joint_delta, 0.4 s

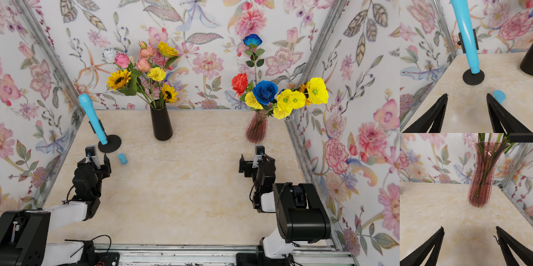R joints 0 90 18 57 0 -3, 385 -307 96, 96 -1 -27, 1 -100 5, 93. L joints -3 75 15 47 -19 6, 355 344 134, 94 29 -20, 26 -95 -18, 65. Camera -136 -82 870, 65 1 -76, 0 -100 0

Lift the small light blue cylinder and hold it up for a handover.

L486513659123615445501
